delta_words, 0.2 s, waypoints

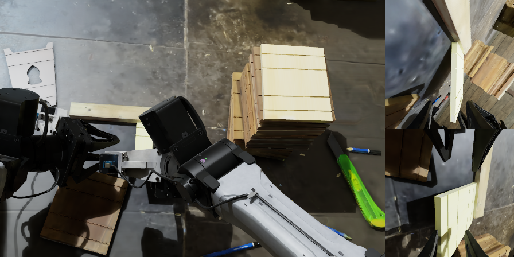R 56 773 271, -17 91 38, -1 -39 92, 35. L -40 806 297, 83 49 27, 29 -79 55, 44. Camera 871, 12 91 39, 99 -14 0

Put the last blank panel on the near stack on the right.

R up 17 away 25 tipaway 6 cw 2 close 2 L right 12 down 1 away 3 tipaway 0 open 1
